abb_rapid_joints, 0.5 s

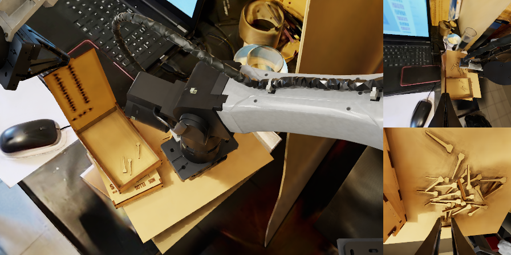R joints 66 111 83 -59 3 34, 155 -61 62, 6 3 -100, 54 -84 1, 19. L joints -39 75 68 -41 19 -1, 246 131 233, 29 -65 -70, -76 -60 25, 3. Camera -106 -52 748, 43 0 -90, 0 -100 0
T_ROB_R: MoveAbsJ [66.4,111.1,83.1,-58.9,2.5,33.9], vmax, fine, tool0;
T_ROB_R: g_MoveTo 19.3;
T_ROB_L: MoveAbsJ [-39.2,75.3,68.4,-40.6,18.7,-0.8], vmax, fine, tool0;
T_ROB_L: g_MoveTo 2.7;

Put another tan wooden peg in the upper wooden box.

T_ROB_R: MoveAbsJ [66.5,111.2,81.9,-57.4,2.4,34.0], vmax, fine, tool0;
T_ROB_R: g_MoveTo 11.3;
T_ROB_L: g_MoveTo 0.0;
